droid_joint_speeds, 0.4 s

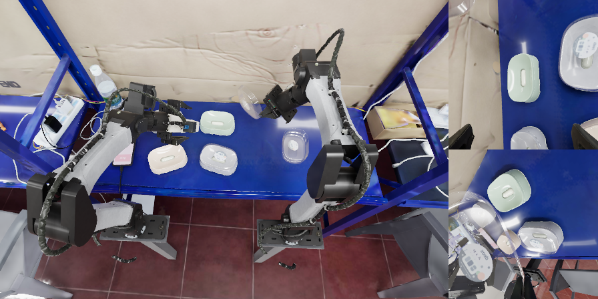R joints 3 92 88 -75 -33 42, 315 -142 210, 14 55 -83, -53 -66 -53, 3. L joints -11 70 50 -29 33 85, 297 97 172, 43 -64 -64, -78 9 -61, 92. Camera -164 -28 848, 48 0 -88, 4 -100 2

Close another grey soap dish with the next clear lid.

[0.16, 0.20, 0.19, 0.00, -0.39, 0.26, 1.00, 0.33, 0.05, -0.12, 0.44, 0.50, 0.02, 0.00]
